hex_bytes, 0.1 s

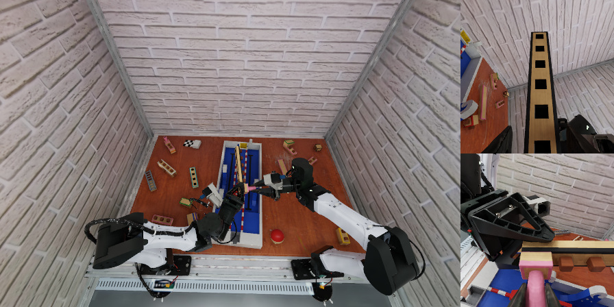R 93 628 340, -99 13 -4, -7 -23 97, 17. L 39 625 342, 43 -12 90, 15 -97 -20, 53. Camera 890, 1 78 63, 100 -1 0

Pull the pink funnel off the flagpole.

800800800800800800FFF80080080080080080068D
